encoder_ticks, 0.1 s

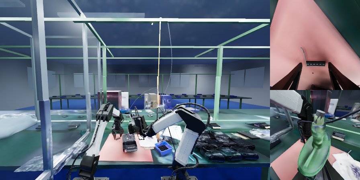R joints 59 76 37 21 28 9, 270 38 207, 84 48 -26, 50 -87 0, 24. L joints -12 125 94 -59 -1 -52, 404 177 24, 0 1 -100, 64 -77 -1, 65. Camera -417 4 562, 100 -1 -6, -1 -100 0
2723,2908,2466,2290,2372,2145,24,1913,3471,3115,1379,2039,1462,65

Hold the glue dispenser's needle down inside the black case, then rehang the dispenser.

2723,2908,2466,2290,2372,2145,0,1913,3473,3120,1371,2041,1462,66
